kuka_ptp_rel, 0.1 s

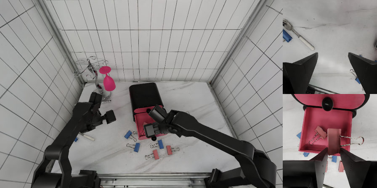R joints 53 90 78 -56 13 34, 249 -37 173, 40 16 -90, 29 -96 -4, 22. L joints -4 82 65 -63 -3 -27, 279 292 136, 19 4 -98, 39 -92 4, 67. Camera -41 58 802, 64 0 -77, 0 -100 0

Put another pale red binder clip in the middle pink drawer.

R: PTP_REL {A1 -0.05, A2 2.27, A3 1.40, A4 1.42, A5 -0.02, A6 -1.17}
R: GRIP(10.8)
L: GRIP(67.8)
